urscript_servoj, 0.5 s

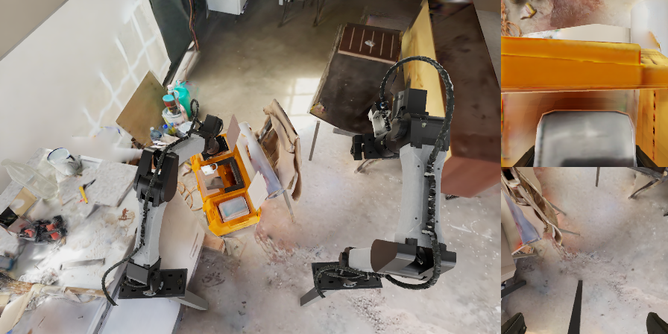R joints -13 78 98 -85 -5 -11, 275 -357 310, 44 -1 -90, -1 -100 1, 93. L joints -21 136 101 -29 -6 -40, 519 123 5, 45 -7 -89, 29 -93 22, 69. Camera -141 -21 926, 53 0 -85, -4 -100 -3
servoj([-0.2199, 1.3596, 1.7151, -1.4750, -0.0889, -0.1928]) # right
rq_move(0) # right
servoj([-0.3709, 2.3719, 1.7642, -0.5063, -0.0981, -0.6996]) # left
rq_move(67) # left

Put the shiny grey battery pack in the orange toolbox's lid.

servoj([-0.3745, 2.3735, 1.7633, -0.4790, -0.0978, -0.7046]) # left
rq_move(176) # left
